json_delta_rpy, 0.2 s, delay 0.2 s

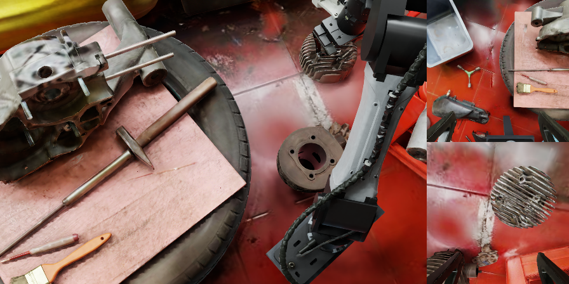R 274 -571 168, 10 1 -99, -16 -99 -3, 82. L 272 296 522, 46 2 -89, -1 -100 -2, 93. Camera 36 -21 1026, 26 -22 -94, -64 -76 0

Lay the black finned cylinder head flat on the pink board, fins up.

{"right": {"position": {"x": 0.2, "y": -0.8, "z": -0.2}, "rotation": {"roll": -0.2, "pitch": 0.0, "yaw": 0.0}, "grip": 0.89}}
